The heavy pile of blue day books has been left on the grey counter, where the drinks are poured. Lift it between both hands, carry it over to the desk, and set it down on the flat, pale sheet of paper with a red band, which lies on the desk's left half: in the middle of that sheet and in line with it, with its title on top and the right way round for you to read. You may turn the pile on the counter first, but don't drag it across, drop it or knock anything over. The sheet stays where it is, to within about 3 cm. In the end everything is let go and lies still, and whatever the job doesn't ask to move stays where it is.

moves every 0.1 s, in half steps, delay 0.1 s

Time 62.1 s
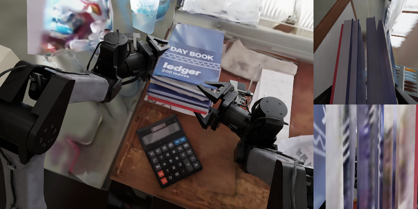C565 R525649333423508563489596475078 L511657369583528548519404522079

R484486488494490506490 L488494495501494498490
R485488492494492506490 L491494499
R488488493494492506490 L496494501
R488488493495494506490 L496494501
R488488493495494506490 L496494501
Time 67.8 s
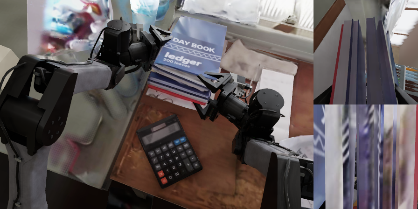C565 R526648340425507566487596475078 L513656377584529545521405522079

L501496504
L501496502
L502496501
L501494502
L501496502
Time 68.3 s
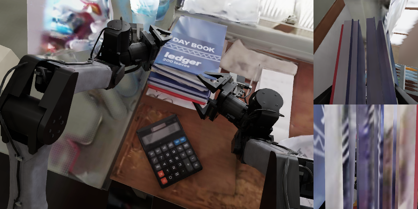C565 R526648341425507566487596475078 L513656377585528545521404521079

L501496502
L501494502
L501494502
L501494502
R499492496 L499490498
R497488490 L498486492
R495476483 L495476485
R492466475 L493464477
R489448472 L492448473
R488432468 L489430470
R489414472 L492412473
R492400475 L493396477
R494392479506500498490 L497384482508502498490
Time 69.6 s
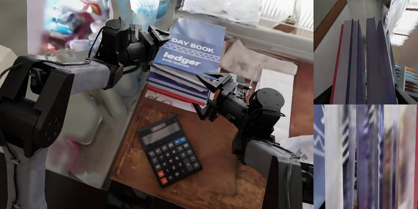C565 R525646339425508565486595472078 L512655375584531545522406525079

R494384481511500496490 L500368485513502496490
R497376482517500495490 L501354489519502492490
R497368484523500493490 L502340493524502490490
R498366486529500491490 L503332497530502489490
R498362488533500490490 L504324499534502488490
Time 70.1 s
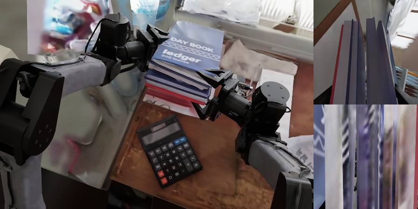C565 R524641337424512564482591463078 L511653372582538542525409534079

R499366490538500486490 L507324502538502486490
R499368490540500486490 L508322506541502485490
R500372492543500485490 L509324508545502484490
R502376493545500484490 L509326510545502484490
R502378493545500484490 L509326510547502483490
